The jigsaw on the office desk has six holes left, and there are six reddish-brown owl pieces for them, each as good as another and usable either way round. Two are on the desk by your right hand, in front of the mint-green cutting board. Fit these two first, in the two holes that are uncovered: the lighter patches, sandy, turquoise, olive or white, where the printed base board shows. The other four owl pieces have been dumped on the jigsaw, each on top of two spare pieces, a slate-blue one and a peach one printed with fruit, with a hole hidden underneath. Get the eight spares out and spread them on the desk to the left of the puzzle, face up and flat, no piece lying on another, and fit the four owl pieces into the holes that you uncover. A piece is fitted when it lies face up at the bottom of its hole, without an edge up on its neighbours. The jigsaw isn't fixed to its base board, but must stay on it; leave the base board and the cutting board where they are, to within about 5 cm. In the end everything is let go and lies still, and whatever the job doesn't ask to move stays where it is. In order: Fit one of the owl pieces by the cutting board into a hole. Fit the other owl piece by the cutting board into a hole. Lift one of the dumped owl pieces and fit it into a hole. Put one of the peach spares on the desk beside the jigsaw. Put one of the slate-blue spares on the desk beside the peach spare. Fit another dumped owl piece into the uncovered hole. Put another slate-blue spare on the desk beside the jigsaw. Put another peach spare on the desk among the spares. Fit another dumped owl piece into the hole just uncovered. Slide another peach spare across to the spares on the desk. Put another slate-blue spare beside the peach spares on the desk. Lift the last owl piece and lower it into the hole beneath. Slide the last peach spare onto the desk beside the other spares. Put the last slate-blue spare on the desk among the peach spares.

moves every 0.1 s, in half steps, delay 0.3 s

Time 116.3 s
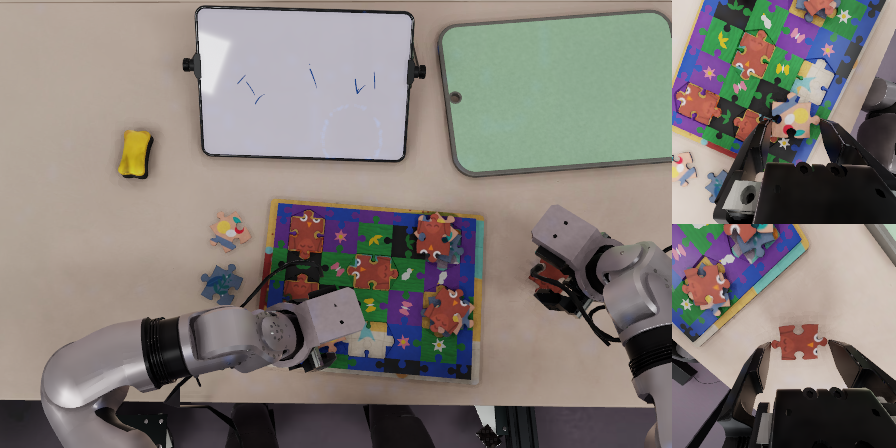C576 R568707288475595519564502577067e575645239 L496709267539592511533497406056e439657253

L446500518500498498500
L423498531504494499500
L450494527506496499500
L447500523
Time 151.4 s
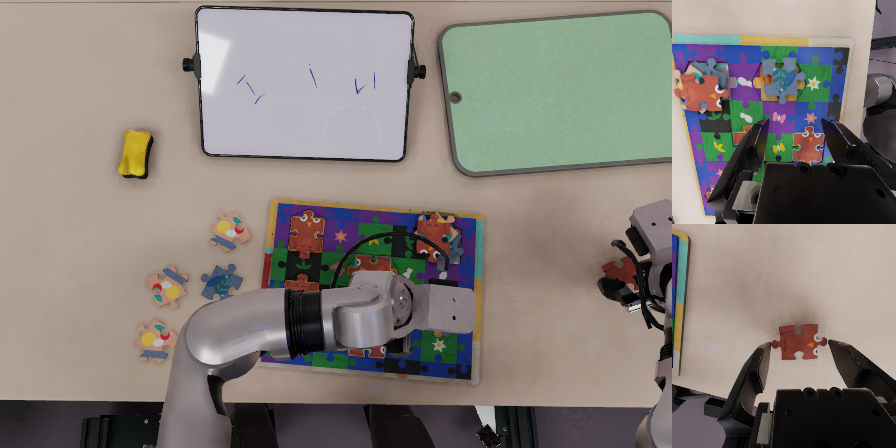C576 R592707288489595530595501531067e575648240 L524709269527596493493495400062e473658263

L532496514506494499500
L528496513506496499500
L524496513506498499500
L523496510506498499500
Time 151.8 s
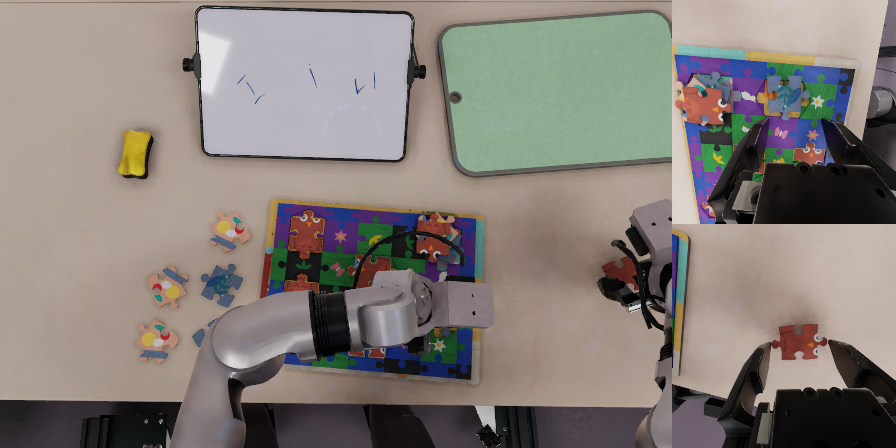C576 R592707288489595530595501531067e575648240 L530710270527596494498495400062e479659262

L521496510506498499500
L521496510506498499500
L519496510506500499500
L513494508506502499500
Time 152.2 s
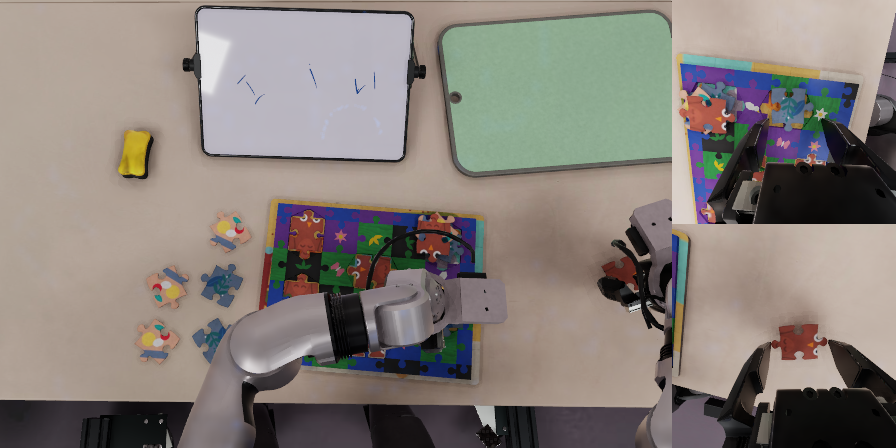C576 R592707288489595530595501531067e575648240 L533711270527596495501495400062e483659261

L507494507506502499500
L505494507506504501500
L505494507506502501500
L503494507508502501500
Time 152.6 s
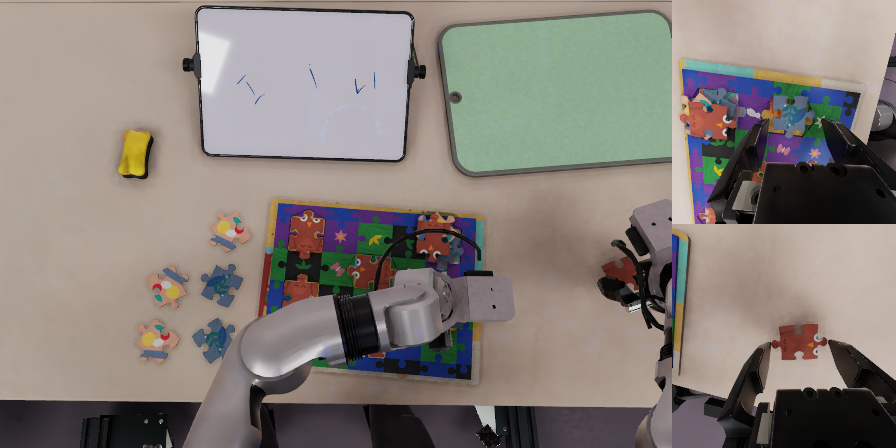C576 R592707288489595530595501531067e575648240 L535711271528596496503495400062e485659260

L502496502
L502496500
hold
hold
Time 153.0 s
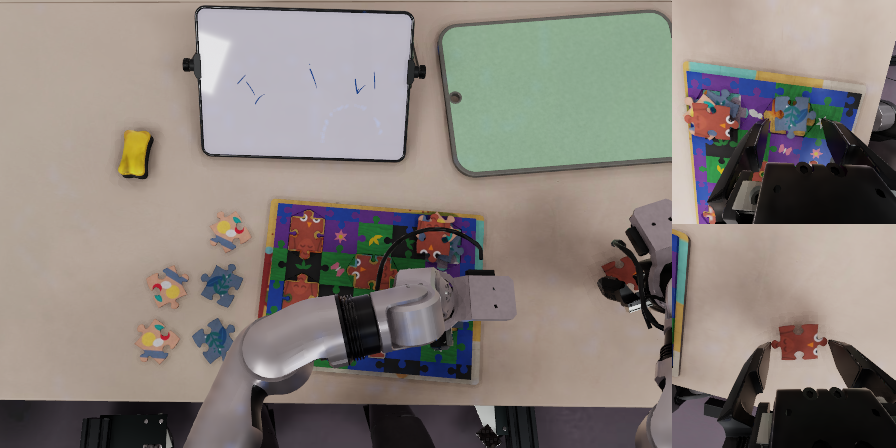C576 R592707288489595530595501531067e575648240 L536711271527596497502497400062e485659260

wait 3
L502504500
L502510498
L500514500502502500500
L498516500
L498516500
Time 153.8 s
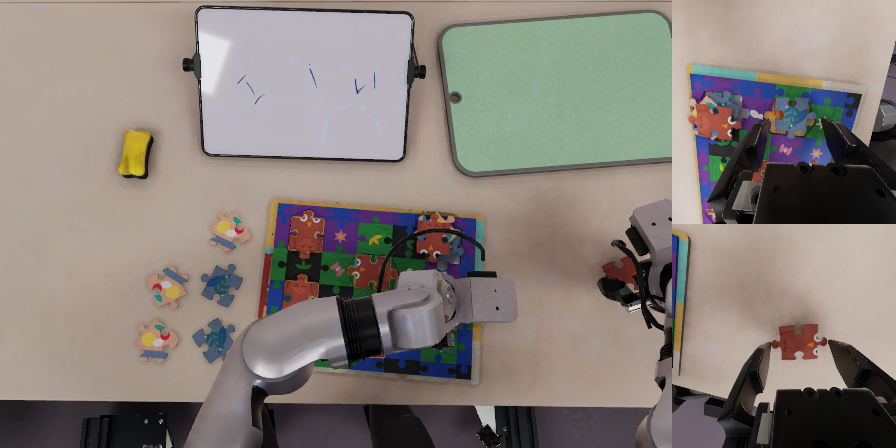C576 R592707288489595530595501531067e575648240 L536711271528596498501498400062e486659260

L498514500
L498512500
L496510499
L498508500
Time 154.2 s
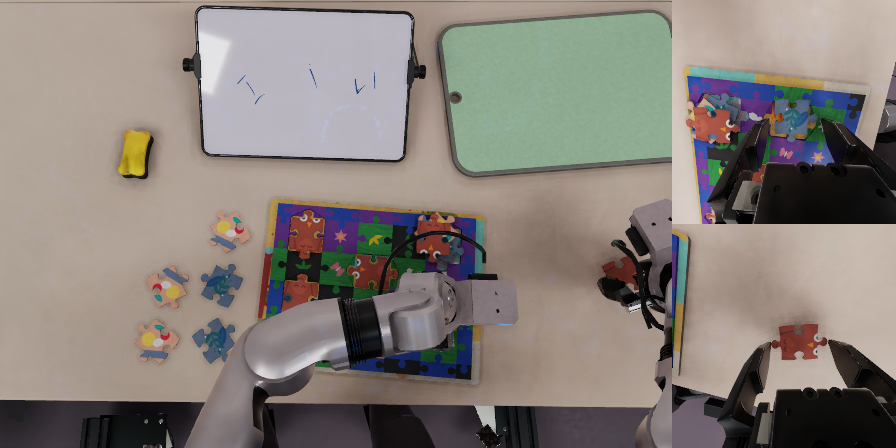C576 R592707288489595530595501531067e575648240 L536712271528596499500499400062e486660259

L498508500
L498508500
L496506499
L498504500
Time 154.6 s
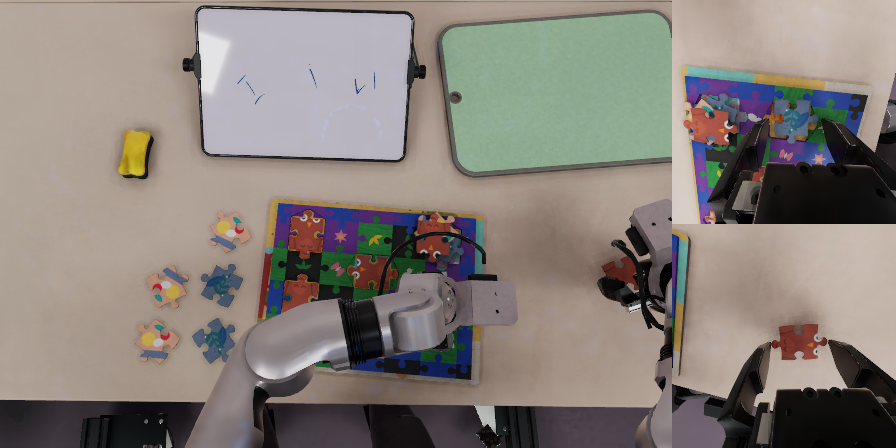C576 R592707288489595530595501531067e575648240 L536713272528596499500499400062e486660259

hold
hold
hold
hold
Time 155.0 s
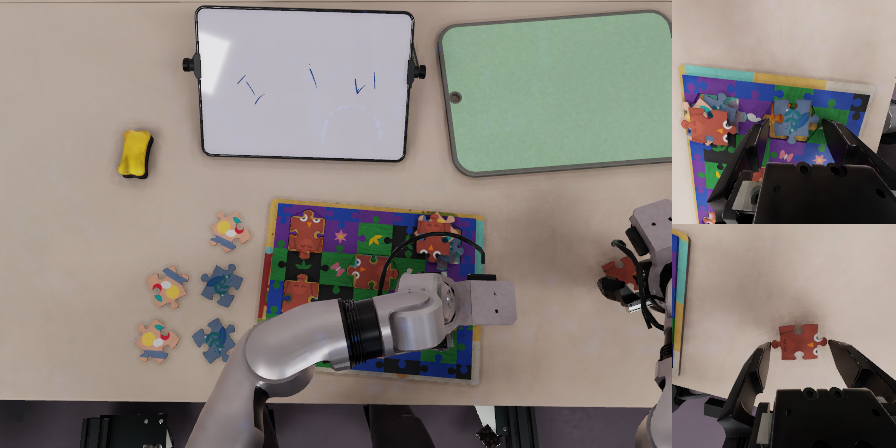C576 R592707288489595530595501531067e575648240 L536713272527596499501499400062e486660259

L500500498500500500494
L500500500500500500494
L500500498500500500487
L500500498500500500487
L500500498500500500487
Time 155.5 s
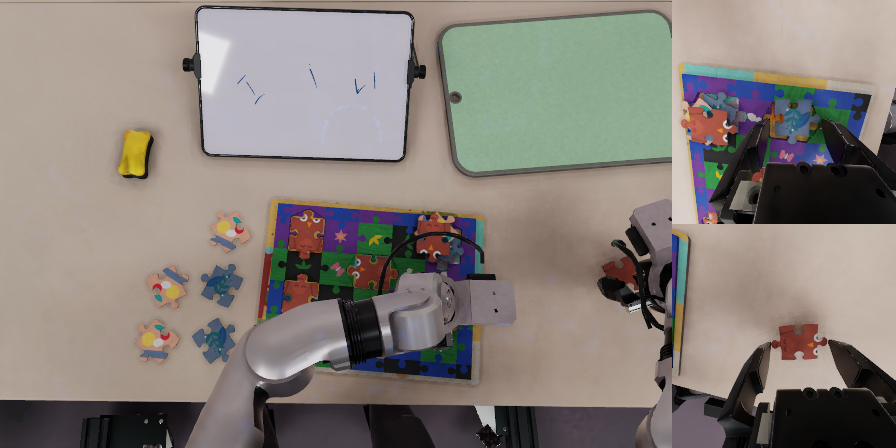C576 R592707288489595530595501531067e575648240 L536714272527596499501499400059e486660259

L500500498500500500487
L500500498500500500494
L500500498500500500494
L500500498500500500494
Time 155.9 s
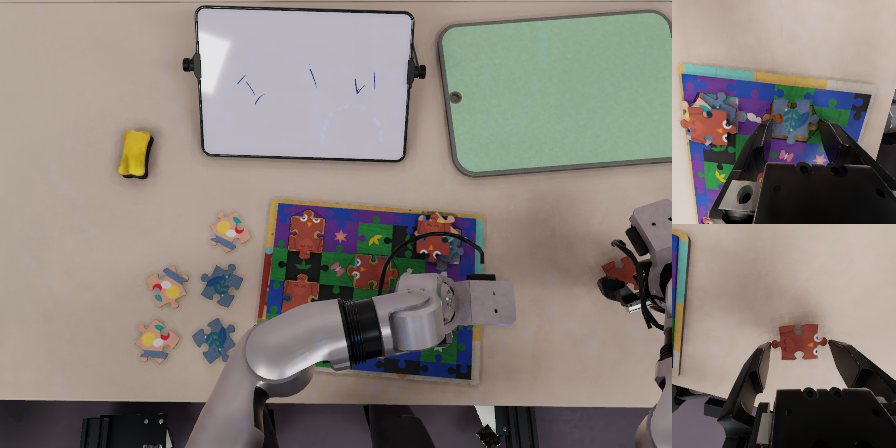C576 R592707288489595530595501531067e575648240 L536714272527596499501499400053e486660259

L500500500498500500504
hold
hold
hold
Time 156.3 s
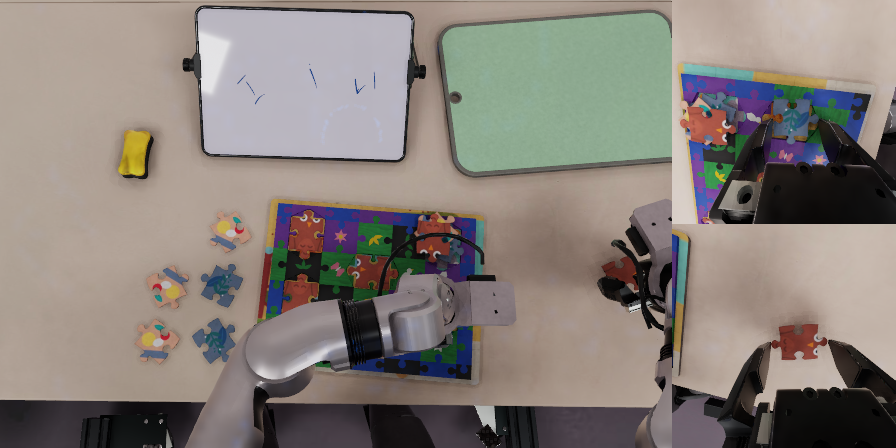C576 R592707288489595530595501531067e575648240 L536714272527596500501499400053e486660259

hold
L500486502
L500470502
L470468509500494500500
L444474516500488498500
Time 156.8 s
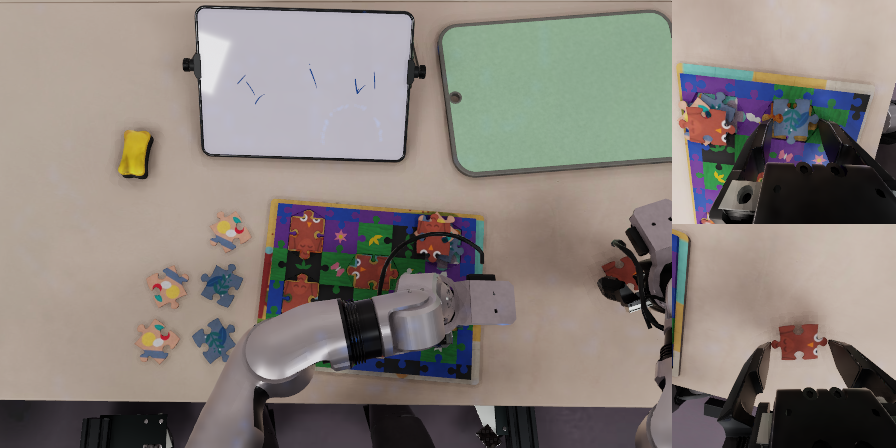C576 R592707288489595530595501531067e575648240 L536714272527596499501499400053e485660259

L425482521500486500500
L450486509498492500500
L450490509498492498500
L441496513498488498500
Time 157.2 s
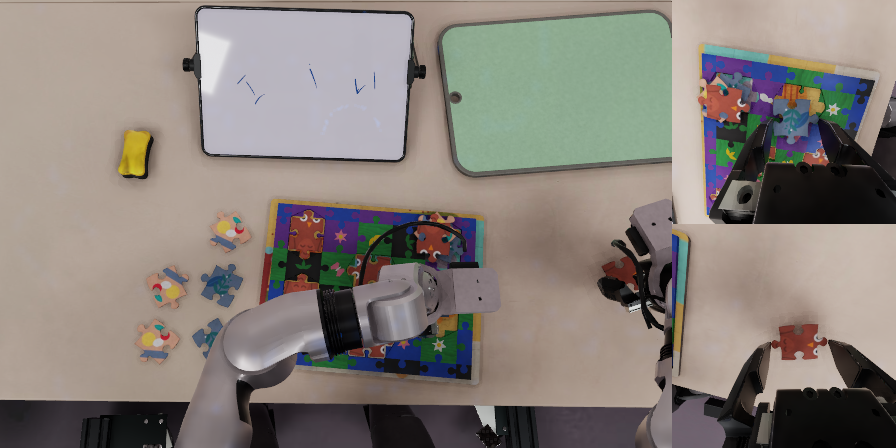C576 R592707288489595530595501531067e575648240 L529710275527596501507500400053e480659261

L423496522500484498500
L451494511500490498500
R482502497500488500500 L449496513500490498500
R463502493500478500500 L442496516500490498500e446486494
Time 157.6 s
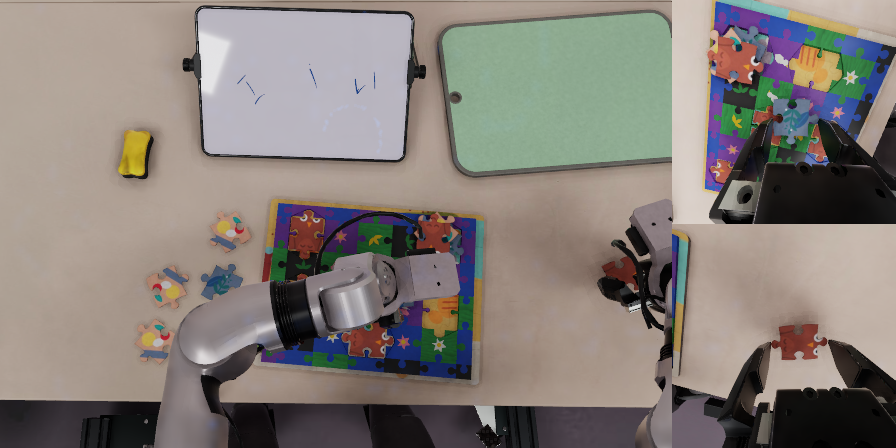C576 R592707288489595530595501531067e575648240 L518709278526596502514499401053e469660263

R447502492500470502500 L424498525500486498500e435482490
R454502496500478502500 L451498513500492498500
R454502496500478502500 L455498514500492498500
R452502495500476502500 L442500516498490498500
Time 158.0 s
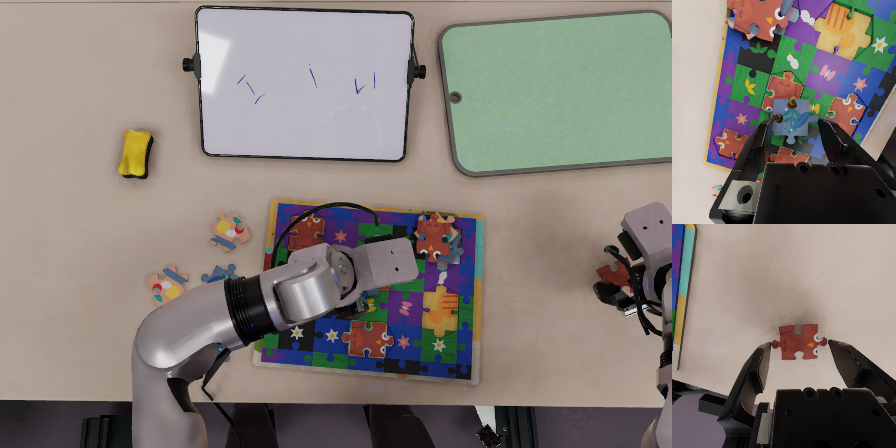C576 R589707287488595529593501538067e576647239 L506709282526597505523499403053e459659262

R445502492500470502500 L423500522498484498500
R456502496502478502500 L446500518502490498500
R458500494502476500500 L448498519502490498500
R452500495502474500500 L441500522502490498500
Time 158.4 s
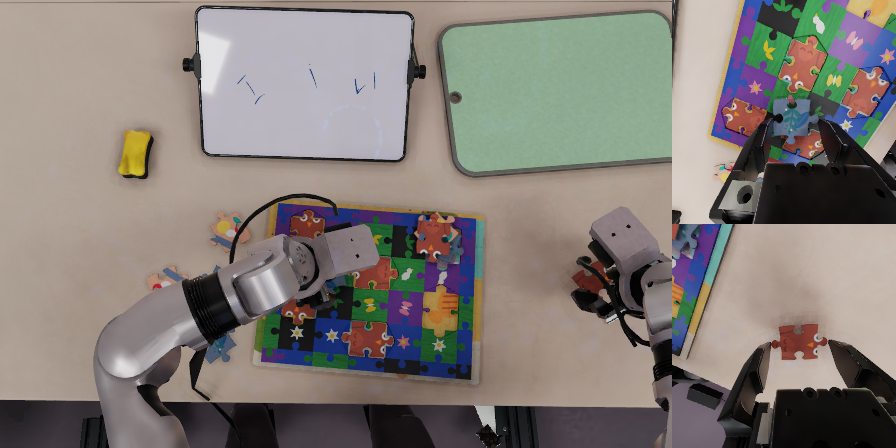C576 R581708285483595526586502551067e577645237 L496709284526596506530498405053e451657260

R444500494502470500500 L420500528502484500500
R456500496502478500500 L443500522502488500500
R458498496502476500500 L441500522502488500500
R456498498502474500500 L434500524500488498500
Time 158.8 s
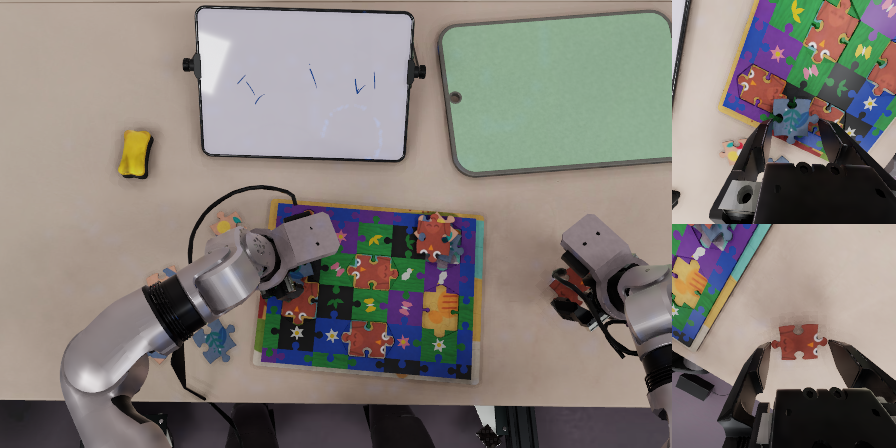C576 R573708283479595523578502562067e577644235 L485710287526596508536498407053e444656257

R448498496502470500500 L417500529502482500500
R460500497502476498500 L439500523502488500500
R458502494502476498500 L439500523502488500500
R452502493502472498500 L430500526502486500500
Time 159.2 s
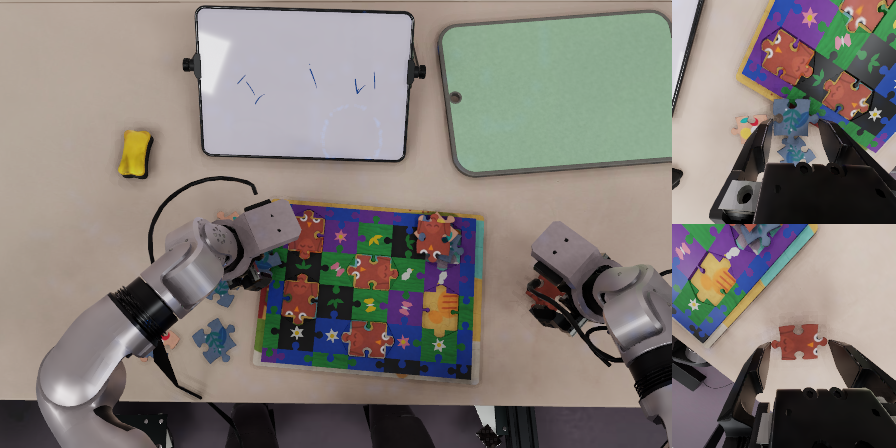C576 R566708282475595520569503573067e577644235 L474710291525596509543497410053e440654254

R445502492500468500500 L413502529502482500500
R458502494500476500500 L433502522502486500500
R460502495500476500500 L433502522502486500500
R455502492500474500500 L426502525502484500500
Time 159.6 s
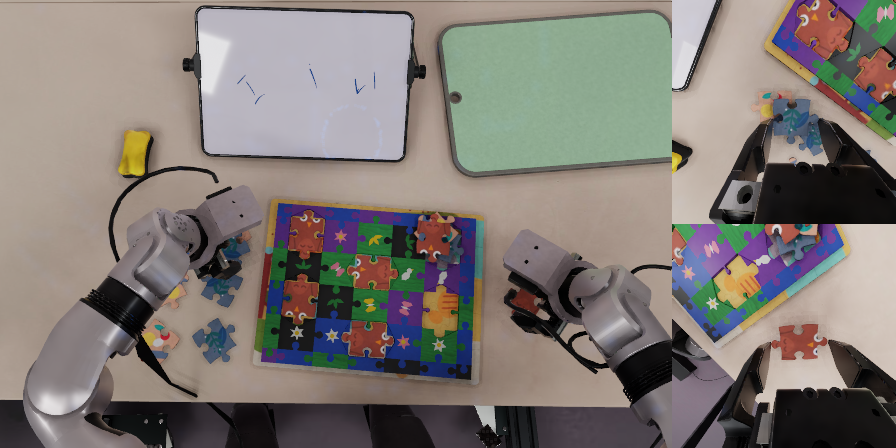C576 R558709281472595517557502582067e577644236 L464711295525596511549497413053e437654252

R445502492500468500500 L411504528502482502500
R459502492500476500500 L431504520500486502500
R453504491502472498500 L457508510500492502500
R449504491502470498500 L477512502
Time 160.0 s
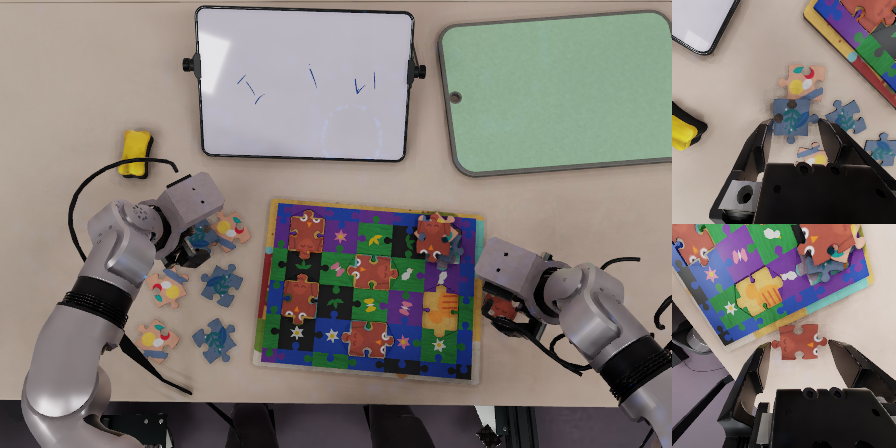C576 R551709280470594513545502589067e576644238 L453712299525596513556497417053e437655252

R443504491502468500500 L488514500
R466502496502480500500e494516511 L490508500
R472502495500482500500e496516509 L492504501
R472498499502484500500 L492502501
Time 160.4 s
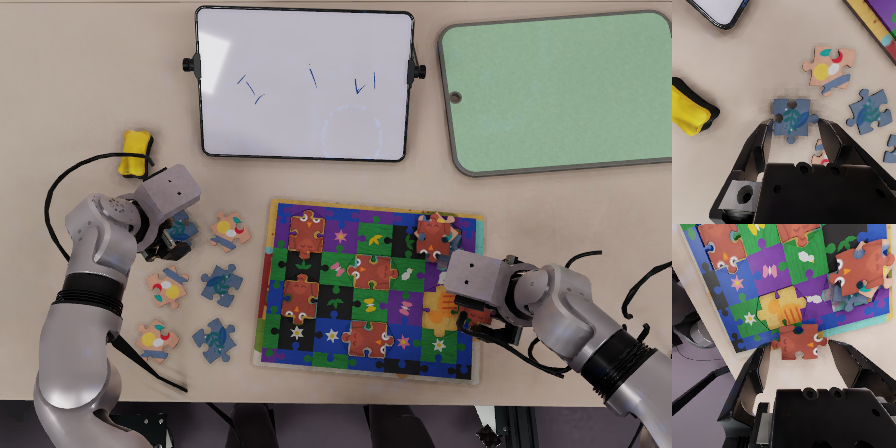C576 R543710278468594507530503595067e575646240 L447713301524596514559497419053e439656253

R467496502504482501500 L492504501
R471498501504486501500 L492502501
R476498500504486501500 L490502500
R478498498502488500500 L490502500
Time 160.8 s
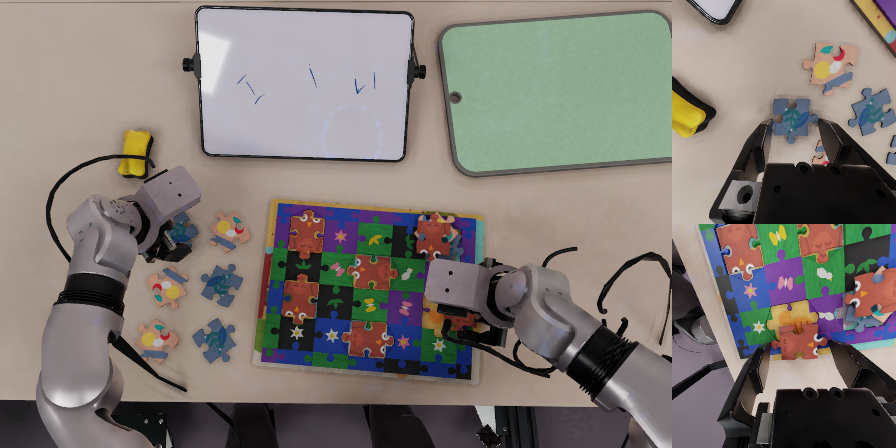C576 R538711276467594503520503598067e574648243 L447714301524596513559496419053e439657253

R478498498502488500500 L490502500
R478500498502488500500 L490502500
R484500499502490500500 L492500501
R490500500502492500500 L492500501
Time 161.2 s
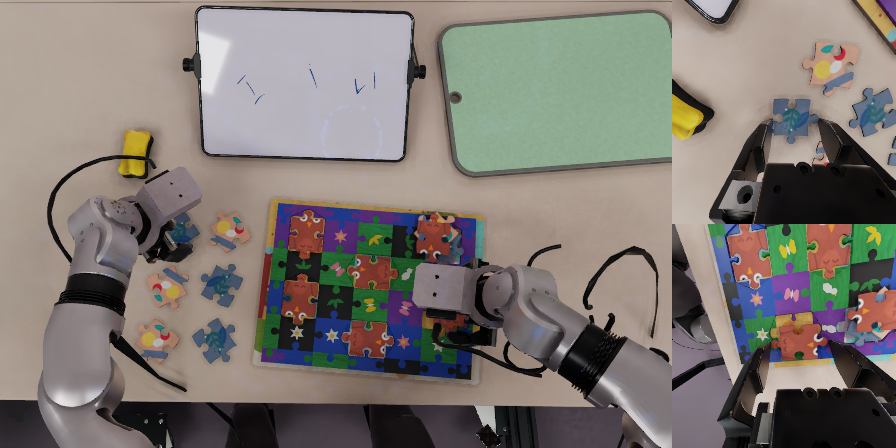C576 R535711276467594502514502599067e573649244 L447715301524596513559496419053e439657253

R492498501 L492500501
R492498501 L492500501
R494498501 L494500501
R494498501 L494500499
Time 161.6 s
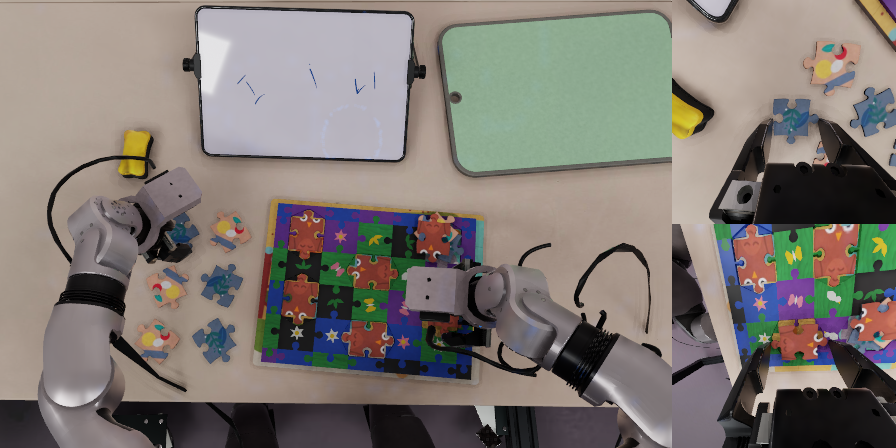C576 R533711276467594501510502599067e572649245 L447715301524596513559496419053e439658253

R496498501 L496500499
R496498499
hold
hold
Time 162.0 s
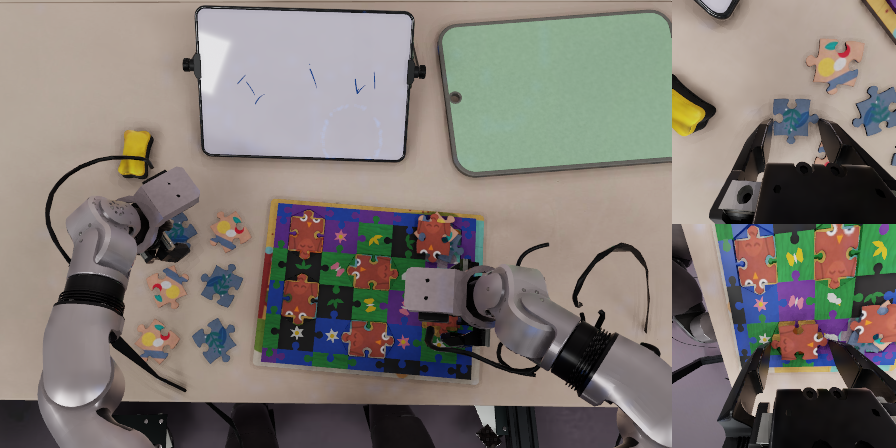C576 R533711276467594501509502600067e572649245 L446715301524596514560497420053e439658253

hold
hold
R500504502500502498500
R500508500500504498500
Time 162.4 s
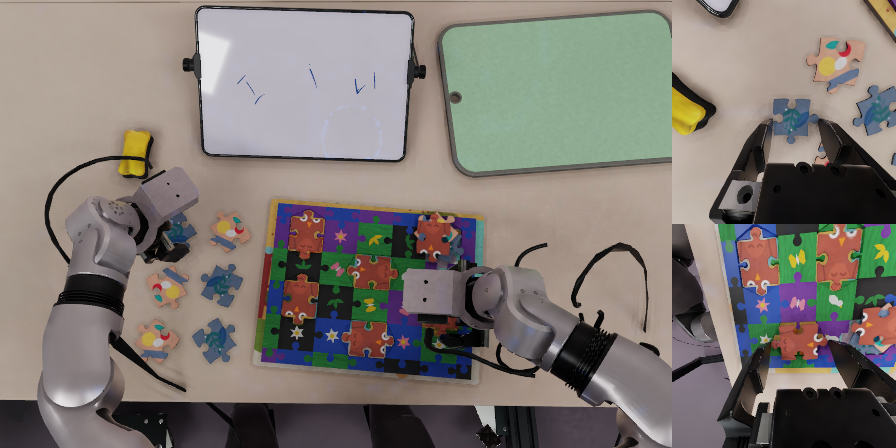C576 R532711275467594501508502600067e572649245 L446715301523596514560497420053e439658253

R500510500
R502512498500504498500
R498512498
R500510498
R501508496
